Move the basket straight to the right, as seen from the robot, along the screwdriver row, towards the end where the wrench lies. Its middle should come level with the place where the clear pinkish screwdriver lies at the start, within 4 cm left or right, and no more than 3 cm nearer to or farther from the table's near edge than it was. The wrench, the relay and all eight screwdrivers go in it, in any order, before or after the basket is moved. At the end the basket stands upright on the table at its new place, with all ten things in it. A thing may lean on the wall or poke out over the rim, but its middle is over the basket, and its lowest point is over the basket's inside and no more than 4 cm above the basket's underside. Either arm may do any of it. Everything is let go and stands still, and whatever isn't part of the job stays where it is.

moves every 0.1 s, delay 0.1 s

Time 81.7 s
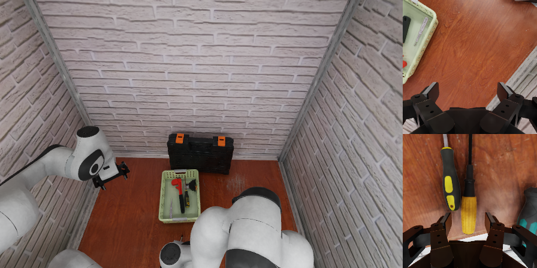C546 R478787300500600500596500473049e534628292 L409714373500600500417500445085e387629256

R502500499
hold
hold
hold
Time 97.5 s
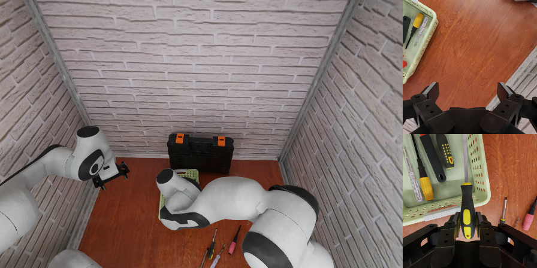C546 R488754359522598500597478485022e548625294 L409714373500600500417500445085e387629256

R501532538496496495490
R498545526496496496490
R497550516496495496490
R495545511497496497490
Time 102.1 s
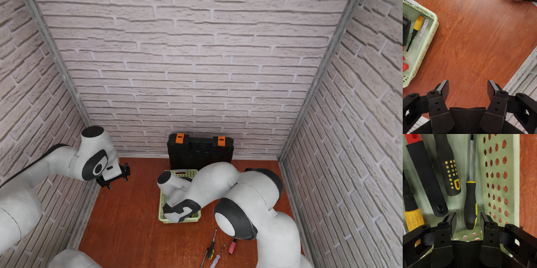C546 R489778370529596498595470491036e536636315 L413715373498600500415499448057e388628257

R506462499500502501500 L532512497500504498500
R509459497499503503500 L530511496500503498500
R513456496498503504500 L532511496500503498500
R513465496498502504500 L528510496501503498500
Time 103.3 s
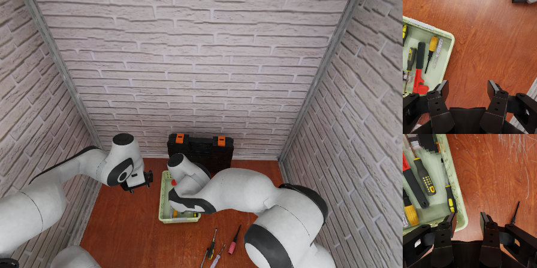C546 R502747371525597500595475481036e552624293 L436722370498600500407498463057e390626265

R534479498498502505500 L541515486500505498500
R539479498498502505500 L546517483500506498500
R544478499498502506500 L548518481500507499500
R545477499498502506500 L548519478500507499500
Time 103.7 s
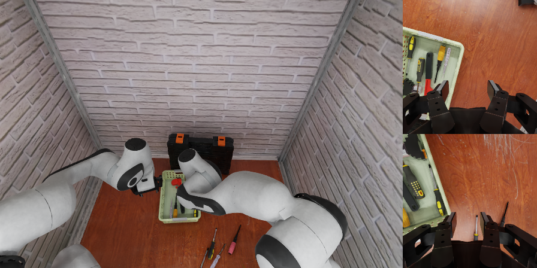C546 R512741372523597500595477478036e557622285 L447725367498600500405498470057e392624268

R545477498498503506500 L547519477500507499500
R544478498499503506500 L545519475500507498500
R542478498499502506500 L543519473500507498500
R542479498499502506500 L541519471500507498500
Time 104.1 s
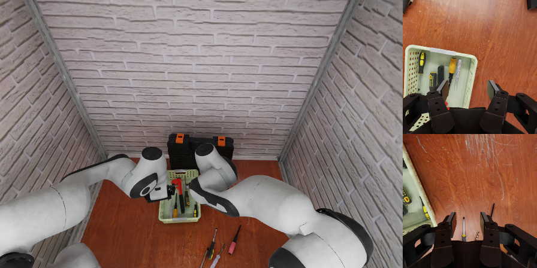C546 R526734372520598500595480474036e563621276 L460730361497600500402497479057e395623272

R542478498499502507500 L540519469500507498500
R542478499499502507500 L538519467500507498500
R542478499499502507500 L537519465500507498500
R541478499499502507500 L535519463500507498500
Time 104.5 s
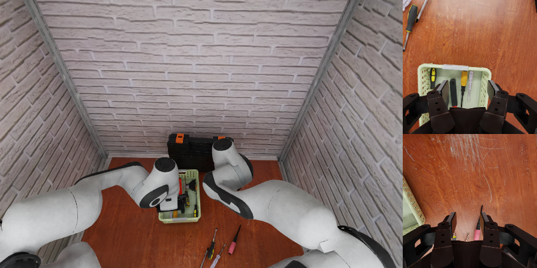C546 R539727373517599500594484470036e568622268 L471735352497600500401497488057e398623274

R541478499499502506500 L534518461500507498500
R541479499499502506500 L531518460500507499500
R541479500499502506500 L530518459500507499500
R542478501500502506500 L527518457500507498500
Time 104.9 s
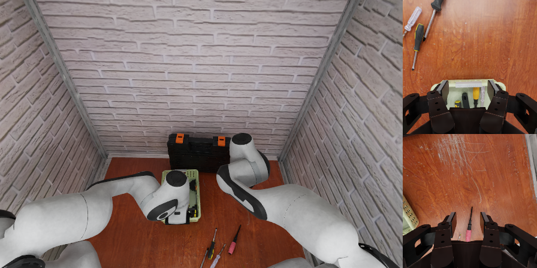C546 R552721373513599499593487466036e571623262 L481740342496600500400496497057e400622276

R542477502500502506500 L526518456499506498500
R543476503500502505500 L523518455499506498500
R544474504500501505500 L521517454499507498500
R544474504500501505500 L519517453500507498500
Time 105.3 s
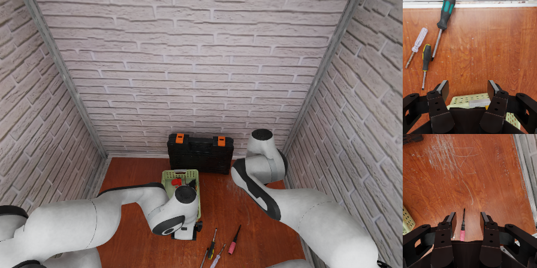C546 R564715372509600500592492462036e573624257 L488745330496600500400496506057e403622277

R545474505500501504500 L518517452500507498500
R546475505500501504500 L516516451500507498500
R546475505500501503500 L514516451499507499500
R546475505500501503500 L512516451499507499500
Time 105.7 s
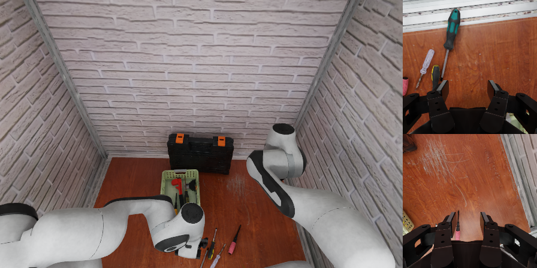C546 R576708373504600500591496458036e575625254 L493749317496600500401496515057e405621277

R546475505500501503500 L511517452499506499500
R543477505499501503500 L510522454500506498500
R540479505 L508526455500506498500
R528486505 L505533459499507499500
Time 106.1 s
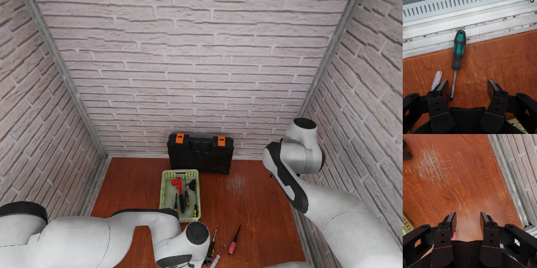C546 R588702373501600501589500455036e575625253 L497754303496600501403496524057e408621277

R517492505 L503538463499507499500
R510497505 L502543471499507499500
R507500505 L502547476499506499500
R507500505 L501548483499506500500
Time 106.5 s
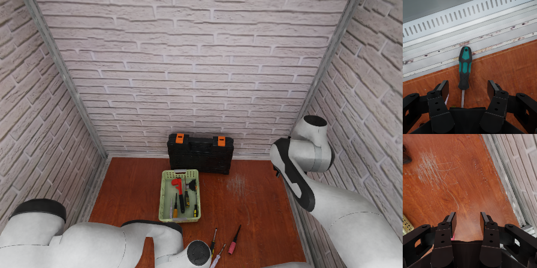C546 R592699373500600501589501454036e576625253 L498764294496600501406496533057e417621279

R507500506 L500545489499506500500
R507500506 L500537493499506500500
R506500505 L501530497500505499500
R504500504 L503523499501504499500
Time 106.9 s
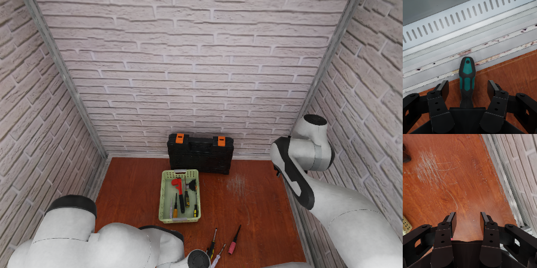C546 R593699373500600500590500456036e575625255 L497777290495600499407496537057e431623282

R501500502 L504518500501503499500
L505514502
R498499499 L505511503
R497499498 L506510504
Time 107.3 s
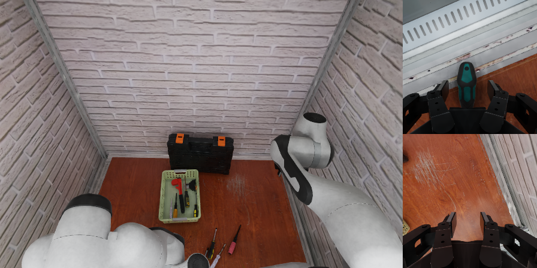C546 R595699375501600499590499456036e575624257 L497783289495600499409496540057e439626284

R497499498 L505510504
R497499498 L505510503
R497499498 L505510503
R498499498 L505507502
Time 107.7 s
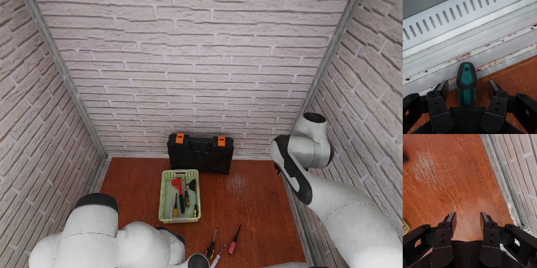C546 R594699375501600499590499456036e575624257 L497786289495600499409496540057e442627285

R498499498 L505504502
R498499498 L506501501
R498499498 L506499501
R498499498 L506499502
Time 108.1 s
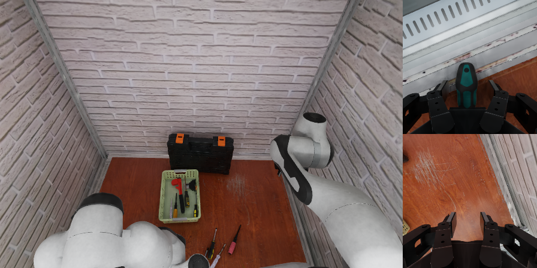C546 R594699375501600499590499456036e575624257 L497787289495600499409496540057e444628286

R498500498 L504499501
R499501498 L502500500
R499502499
R499502499
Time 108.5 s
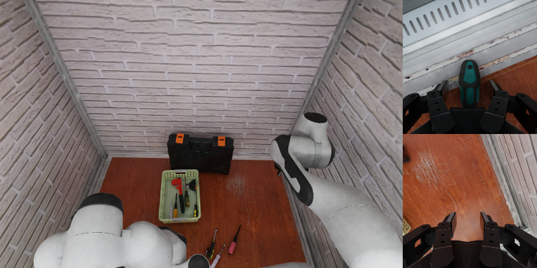C546 R594699374500600499590499456036e575624256 L498787290496600500408496540057e444628286

hold
hold
hold
hold
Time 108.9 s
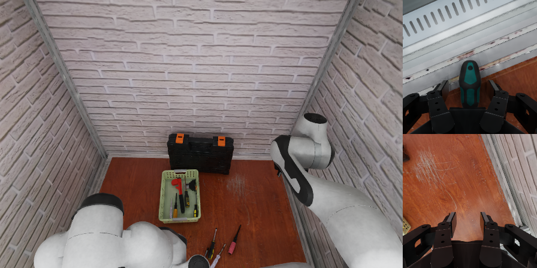C546 R594699374500600499590499456036e575624256 L498787290496600500408496540057e445628286

hold
L500499500500501500460
L500499500500501500460
L500499500500501500460
L500499501500500500460
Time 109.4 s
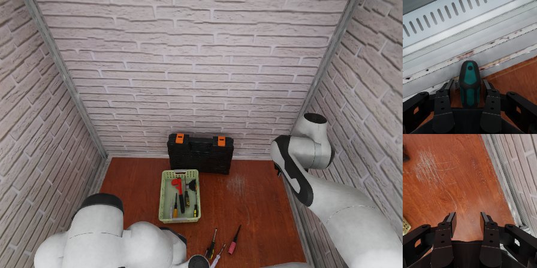C546 R594699374500600499590499456036e575625256 L498787290496600500408496540035e444628286

L500484501500500500470
L500469501500500500470
L496449508500497501470
L493431515499493503490
